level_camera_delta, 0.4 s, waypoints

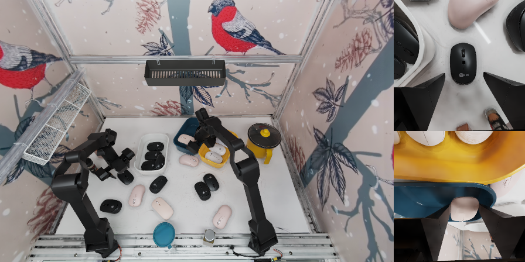R -22 798 614, -43 87 25, -43 5 -90, 52. L -384 831 447, 11 99 -8, -64 0 -77, 74. Camera 878, 0 76 65, 100 0 0

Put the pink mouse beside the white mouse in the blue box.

R501527500494500497513 L500526500499499500499
